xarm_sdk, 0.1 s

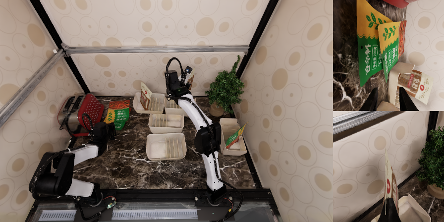R 576 -179 325, 83 -49 -26, -55 -81 -23, 0. L 394 286 99, 87 2 -49, 49 1 87, 31. Camera -123 -58 889, 63 0 -78, 0 -100 0
right.set_servo_cartesian([575.6, -178.9, 325.1, -138.5, -69.3, -73.7])
right.set_gripper_position(0)
left.set_servo_cartesian([393.6, 286.0, 98.7, 119.5, 0.2, 91.3])
left.set_gripper_position(277)

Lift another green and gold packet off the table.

right.set_servo_cartesian([574.0, -184.7, 313.1, -144.6, -69.7, -70.5])
left.set_servo_cartesian([404.7, 298.2, 89.3, 118.9, 0.2, 94.8])
left.set_gripper_position(283)
